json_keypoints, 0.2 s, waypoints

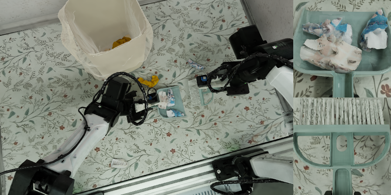R 285 -281 128, 2 8 -100, 99 -15 0, 18. L 291 -27 38, -3 -71 -70, -100 3 1, 16. Camera 180 12 741, 20 -6 -98, -24 -97 1
{"right": {"points": [283.4, -290.6, 247.9, 266.5, -277.7, 128.3, 304.3, -283.4, 128.4]}, "left": {"points": [295.0, 58.5, 122.0, 273.1, -26.2, 37.9, 309.4, -27.5, 37.5]}}

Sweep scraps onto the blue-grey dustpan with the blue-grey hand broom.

{"right": {"points": [232.9, -357.0, 237.7, 245.1, -311.5, 126.8, 263.8, -318.5, 127.8]}, "left": {"points": [293.8, 76.2, 130.1, 280.3, -21.6, 61.1, 300.3, -22.2, 61.0]}}
